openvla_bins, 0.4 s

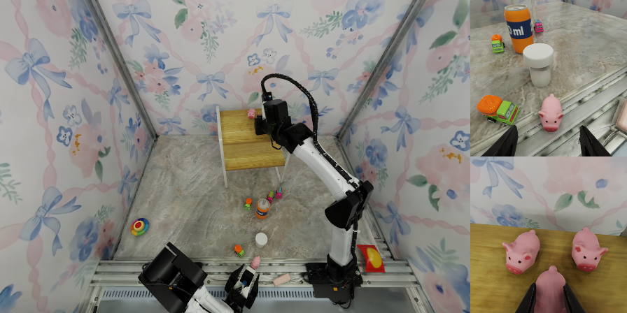R 108 -153 798, -19 -41 89, 98 -18 12, 24. L 54 423 710, 50 -40 77, 85 41 -33, 58. Camera 878, 0 -63 -78

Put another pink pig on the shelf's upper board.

129 129 128 127 130 128 150 136 131 132 121 136 125 160
